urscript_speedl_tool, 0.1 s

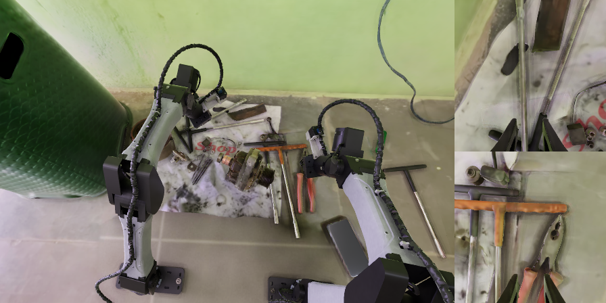R 257 675 217, -15 91 38, 98 9 17, 27. L -81 679 397, 29 91 29, 49 11 -86, 28. Camera 756, -1 93 36, 100 1 0

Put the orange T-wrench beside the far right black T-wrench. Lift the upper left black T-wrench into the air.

speedl(in_tool([0.028, -0.121, 0.029, 0.02, 0.01, 0.02]), a=5) # right
rq_move(180) # right
speedl(in_tool([-0.052, -0.018, -0.007, 0.00, -0.10, -0.08]), a=5) # left
rq_move(177) # left
